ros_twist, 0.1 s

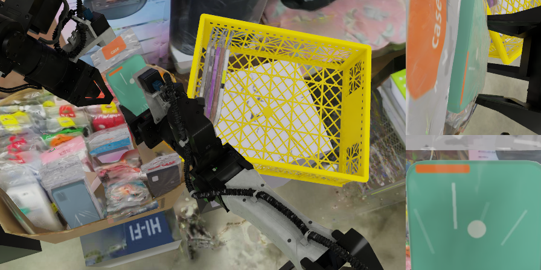R 361 -30 182, 71 59 -39, 62 -78 -5, 76. L 345 36 236, -6 -59 -80, -54 -65 53, 34. Camera 51 -79 928, 30 -8 -95, -3 -100 8

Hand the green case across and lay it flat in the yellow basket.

right_twist: {linear: {x: 0.074, y: -0.060, z: 0.042}, angular: {x: -0.12, y: 0.27, z: -0.65}}
right_gripper: {position: 0.065}
left_twist: {linear: {x: -0.007, y: 0.010, z: 0.018}, angular: {x: -0.06, y: -0.15, z: -0.02}}
left_gripper: {position: 0.035}
